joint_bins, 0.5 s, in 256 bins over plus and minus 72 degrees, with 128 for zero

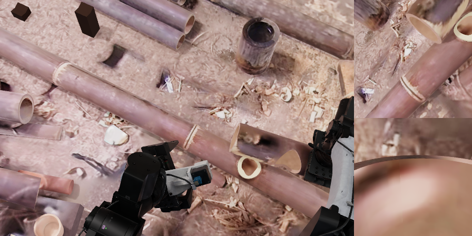R joints 3 126 104 -64 -1 84, 439 -137 98, 6 2 -100, -99 -16 -6, 80. L joints 2 40 42 -40 13 49, 251 138 239, 77 -19 -61, -56 -67 -50, 95. Camera 35 37 1099, 33 17 -93, 45 -89 0

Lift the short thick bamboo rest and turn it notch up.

137 108 105 121 125 135 105 129 120 99 162 154 168 255
